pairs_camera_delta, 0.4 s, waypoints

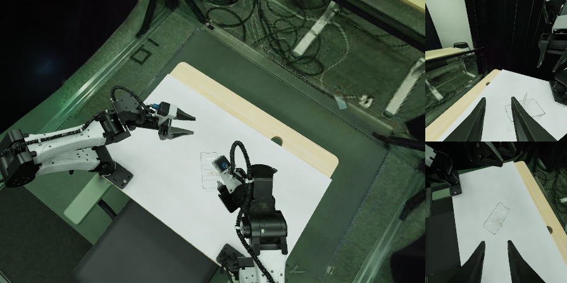R 36 109 742, -41 -27 87, 79 -59 19, 36. L -66 -49 798, 99 14 5, -12 94 -31, 42. Camera 996, 0 -29 -96

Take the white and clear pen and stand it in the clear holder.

done
